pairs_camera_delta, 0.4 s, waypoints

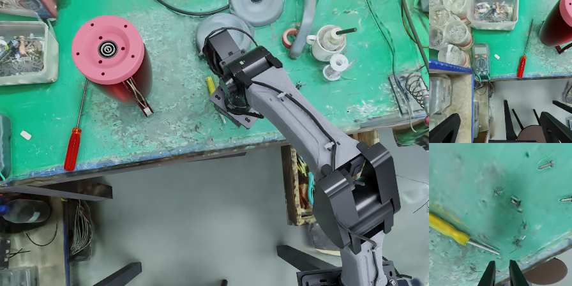R 44 -67 782, -5 18 98, 79 61 -7, 17. L -407 53 480, -8 -30 95, 99 -11 4, 92. Camera 801, 0 -20 -98

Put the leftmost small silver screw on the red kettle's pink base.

R: position x=+17 y=+8 z=-6 rotation rx=-2.1 ry=+3.5 rz=-0.3 grip=-1 | L: position x=+0 y=+0 z=+0
